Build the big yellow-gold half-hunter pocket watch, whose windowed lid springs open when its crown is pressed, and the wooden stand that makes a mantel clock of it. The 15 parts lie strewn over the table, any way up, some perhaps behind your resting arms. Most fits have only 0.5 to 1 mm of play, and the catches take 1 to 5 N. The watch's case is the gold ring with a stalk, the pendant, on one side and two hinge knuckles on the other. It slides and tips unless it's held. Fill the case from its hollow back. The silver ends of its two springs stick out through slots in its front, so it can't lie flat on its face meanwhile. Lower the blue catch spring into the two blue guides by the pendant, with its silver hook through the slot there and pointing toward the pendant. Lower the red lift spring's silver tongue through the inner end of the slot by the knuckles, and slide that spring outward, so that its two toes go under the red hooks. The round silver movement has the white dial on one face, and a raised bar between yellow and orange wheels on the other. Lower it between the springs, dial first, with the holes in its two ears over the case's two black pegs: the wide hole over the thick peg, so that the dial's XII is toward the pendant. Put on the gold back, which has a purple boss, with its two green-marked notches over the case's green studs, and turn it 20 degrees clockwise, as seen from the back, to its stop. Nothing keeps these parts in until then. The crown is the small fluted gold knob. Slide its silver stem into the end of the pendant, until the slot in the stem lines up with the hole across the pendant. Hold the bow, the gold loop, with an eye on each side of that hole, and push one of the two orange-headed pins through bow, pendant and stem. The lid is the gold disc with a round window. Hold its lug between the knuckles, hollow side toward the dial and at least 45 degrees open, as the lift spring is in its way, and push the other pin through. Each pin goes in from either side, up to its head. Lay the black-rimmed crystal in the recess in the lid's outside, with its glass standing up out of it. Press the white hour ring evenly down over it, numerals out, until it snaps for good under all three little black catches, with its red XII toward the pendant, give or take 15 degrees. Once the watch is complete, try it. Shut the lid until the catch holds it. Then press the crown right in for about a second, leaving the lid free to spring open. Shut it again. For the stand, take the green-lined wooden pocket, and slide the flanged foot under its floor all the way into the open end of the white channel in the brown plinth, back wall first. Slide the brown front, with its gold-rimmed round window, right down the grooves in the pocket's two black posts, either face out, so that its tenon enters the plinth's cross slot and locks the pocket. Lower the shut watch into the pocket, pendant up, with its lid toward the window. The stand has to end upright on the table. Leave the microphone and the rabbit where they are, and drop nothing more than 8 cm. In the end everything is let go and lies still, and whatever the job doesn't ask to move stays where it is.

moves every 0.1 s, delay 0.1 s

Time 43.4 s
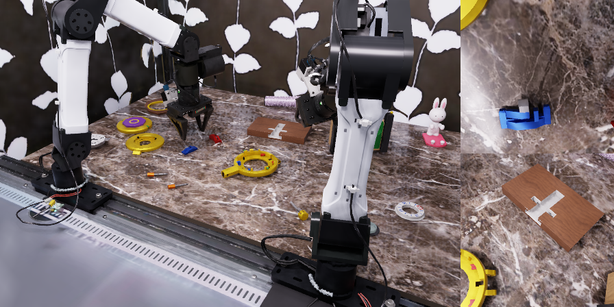C528 R545599477476560577593491536047 L474621498502600508574493567059

L490501491494496504500
L490501489494497503500
L490501490494498503500
L491501490494498503500
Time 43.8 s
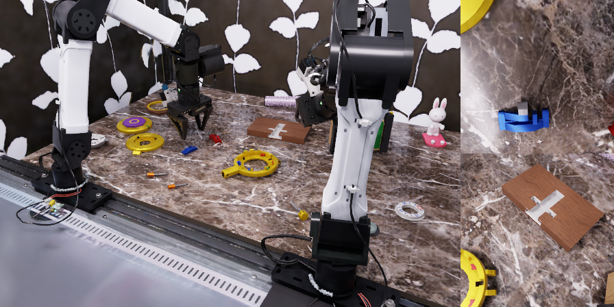C528 R545599477476560577593491536047 L474621498502600507572494569059

L490501490494499503500
L492501491495499503500
L494501494497499502500
L496500496
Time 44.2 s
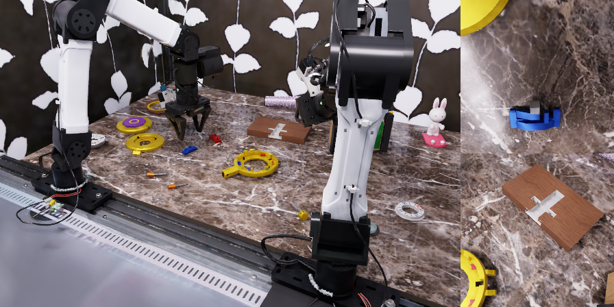C528 R545599477476560577593491536047 L472621497500600503571498570059

L498500498
hold
hold
hold
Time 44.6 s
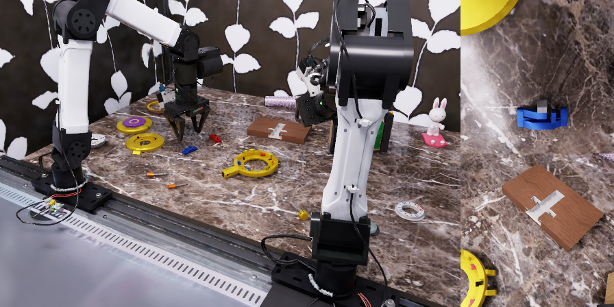C528 R545599477476560577593491536048 L471621496499600502571500571059

L502505504502500500500
L505510507504499499500
L505516505504500500500
L503521503503500501500
L501521501502501502500
L500517502
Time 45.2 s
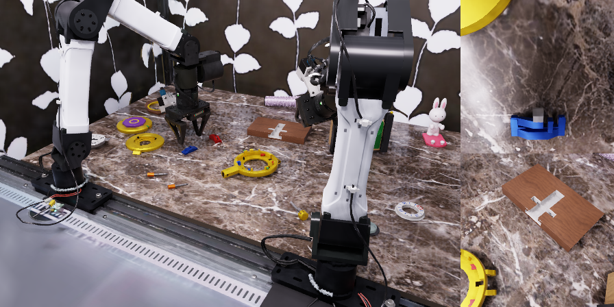C528 R545599477476560577593491536048 L472625496499600502570499571059

L500514503
L499513503502501502500
L499513502
L498514502
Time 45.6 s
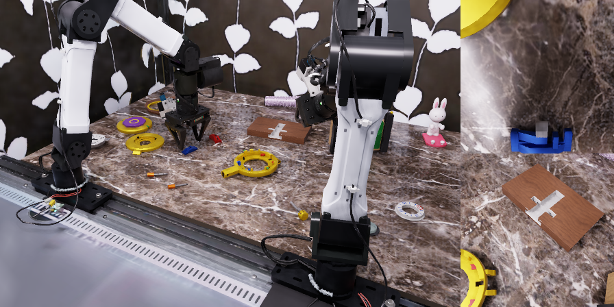C528 R545599477476560577593491536048 L471628496499600502570499571059

L497512501501501502500
L498509502
L500507502
L500506502
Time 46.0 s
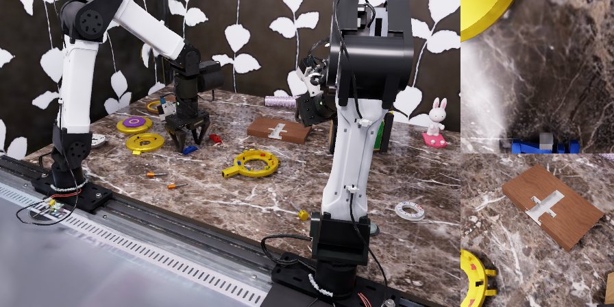C528 R545599477476560577593491536048 L471630496498600502570500571059

L500505502
L500505501
L499504501
L499503501
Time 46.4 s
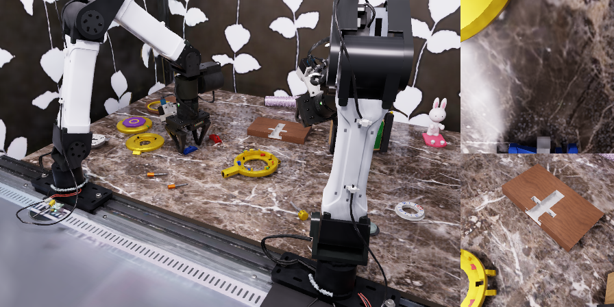C528 R545599477476560577593491536048 L471631496498600502570500571059

hold
hold
hold
L499500499500500500470
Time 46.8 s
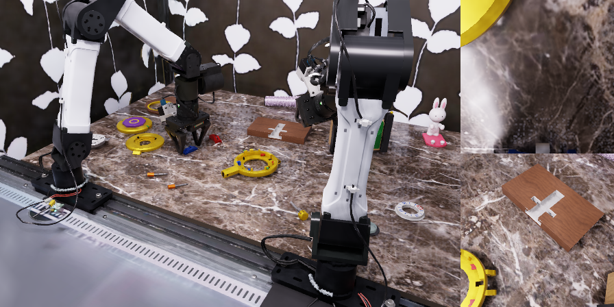C528 R545599477476560577593491536048 L471632497497600503570500571059

L500500499500500500470
L500500499500500500484
L500499500500500500487
L500499500500500500487
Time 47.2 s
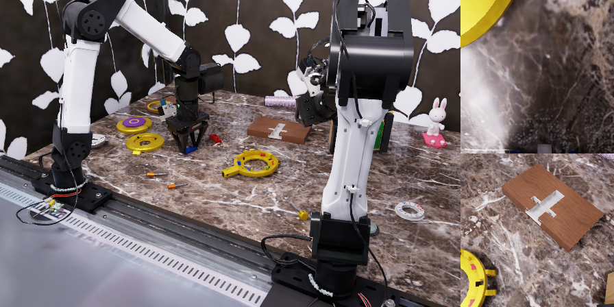C528 R545599477476560577593491536048 L471632497497600503570500571043

L500500500500500500487
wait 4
R500501500498502503475 L500498500
R499502499495505506475 L500497500
R497503499494507509487 L500496500501500499490
R497503499492508511500 L500494500
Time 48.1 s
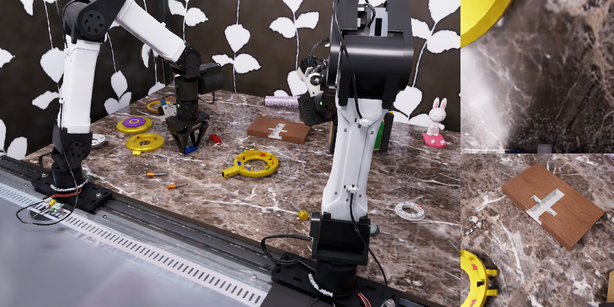C528 R545600476476560576594494534024 L471632497497600503570500571043

R493500503491511514500 L500487500503500497490
R488497506490512517500 L500480500504500494490
R484493508489513519500 L512472496501500488490
R483493508488514520500 L525467494498501481490
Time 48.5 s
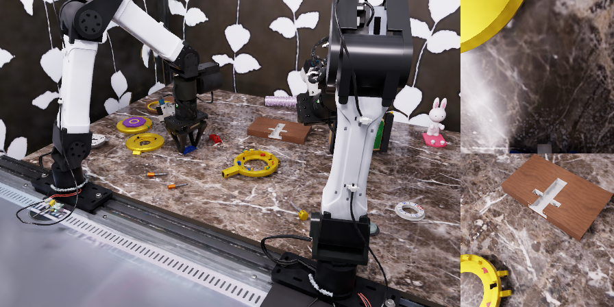C528 R543601477475563573596508525024 L470630496498600504570498571043

R484494507488515521500 L539468494494502478490
R484496506487516521500 L548470495491502476490
R489498504490512516500 L542474498493502480490
R488496505490512516500 L544475498493502479490
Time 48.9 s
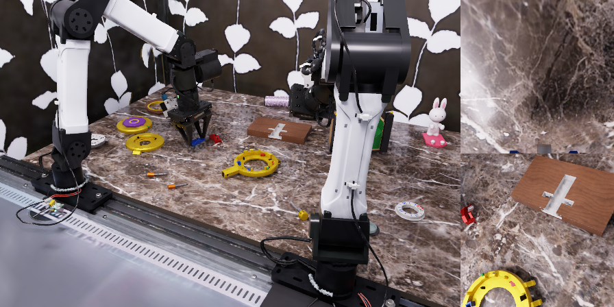C528 R538600479472566570595529511024 L478624495514599500570490571043

R487495506490512517500 L546477497491503479490
R488494505492509513500 L539480498492502482490
R487494506492510514500 L544478499492502480490
R486494505490511516500 L546476498491502478490
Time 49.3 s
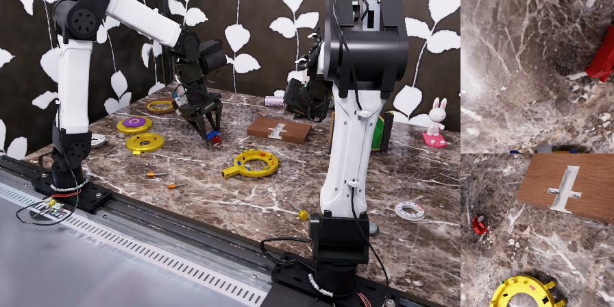C528 R535600481470568567591542498024 L487619494528596493569485570043

R488495505492509513500 L539479499492502482490
R486494506491509515500 L544476499492502480490
R484494505491510517500 L548474498491502478490
R486494505493508514500 L541476498492501481490
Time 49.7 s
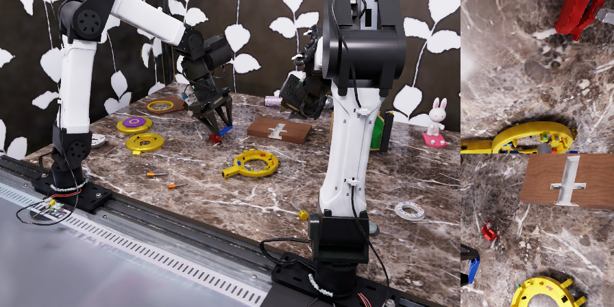C528 R533599482468569565584553485024 L496616493540590486569481570043

R484494505492508515500 L542474499492501480490
R485493505492508515500 L542473498492501480490
R485492506493508514500 L543473499492502480490
R487493504495505511500 L541475499493502481490
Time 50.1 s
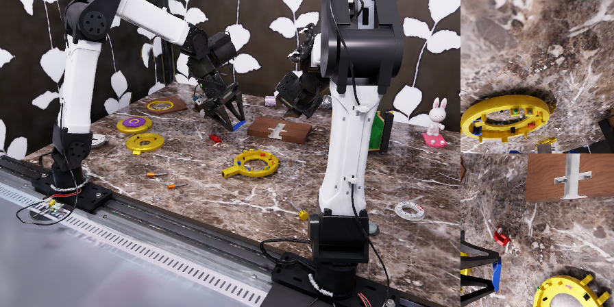C528 R530599484466569563574561473024 L505612493552583480566476571043

R489494503497502507500 L536477499493502483490
R491494503498500504500 L532478498494502485490
R492494503 L529479499495502487490
R492494503 L526479499496502488490
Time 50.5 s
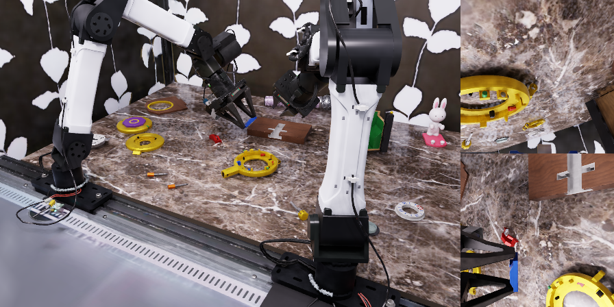C528 R528598484464569563569565468024 L512610493559577475564474572043

R492494503 L524480499496502488490
R493495503 L523481499497502489490
R493494503 L523481500497502489490
R493494502 L522481500497502489490
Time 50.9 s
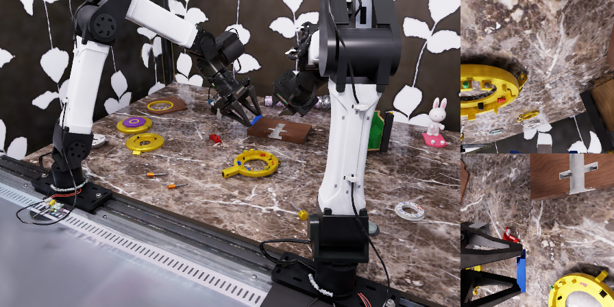C528 R528598485464569562569565468024 L515609493562573473563473573043

R493494502 L519482500497502490490
R494495502 L516483499498501491490
R494495502 L514484500498501492490
R495495502 L513484500499501493490
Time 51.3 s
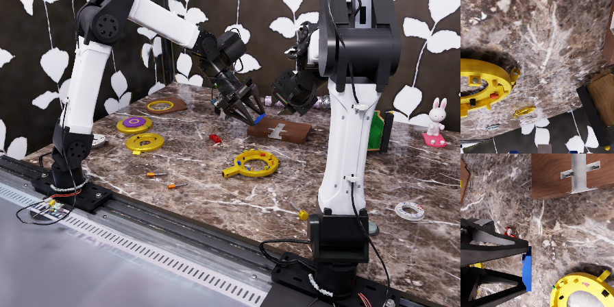C528 R527598485464569562569565468024 L517609493564571472563472573043

R496498501 L512485499499502493490
L512485499499502493490
L511487499499501494490
L507491500499501496490
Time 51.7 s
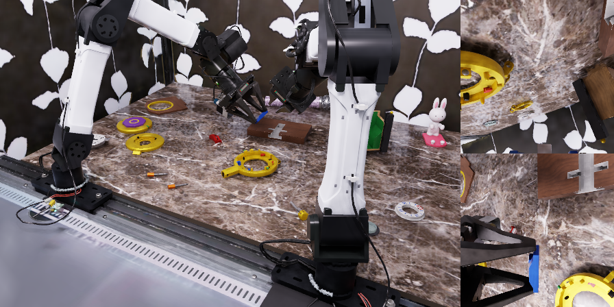C528 R526597485462569562569566469024 L519606493567569471562470573043

L504496500
hold
hold
hold
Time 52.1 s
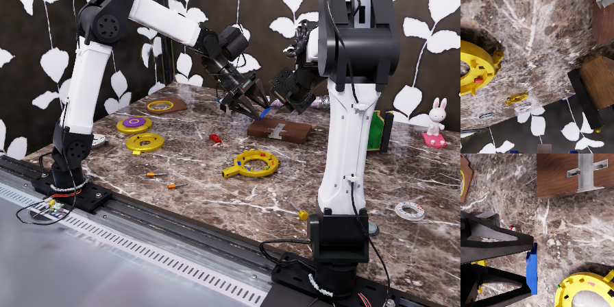C528 R526597485462569562569566469024 L521605493568566470562469572043

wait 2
R499501506502501499500
R499503511503502498500
R495506515503501498500
R495508516503501498500
R495506515503501498500
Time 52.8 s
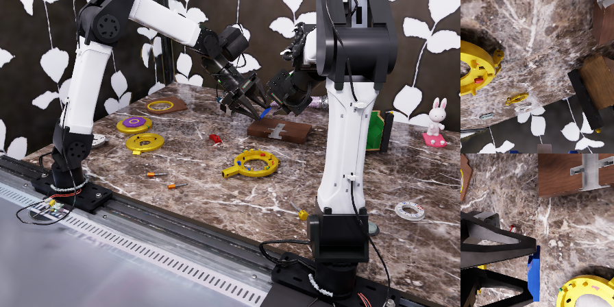C528 R524599487462569561569566469024 L521605493568566470562469572043

R499501512503502498500
R500500511503502498500
R501501510503502498500
R501503510502502498500
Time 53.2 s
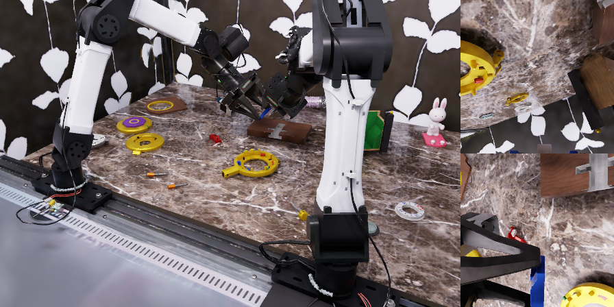C528 R522601489461569561569565469024 L521605493568566470562469572043

R500506509
R500505510
R501504509502501498500
R502501508502501498500
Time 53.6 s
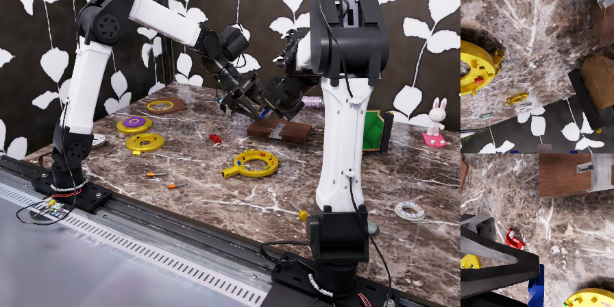C528 R521604490461570560569565469024 L521605493568566470562469572043

R504499507502502498500
R504497505503502498500
R504498505503502498500
R504498504502502498500
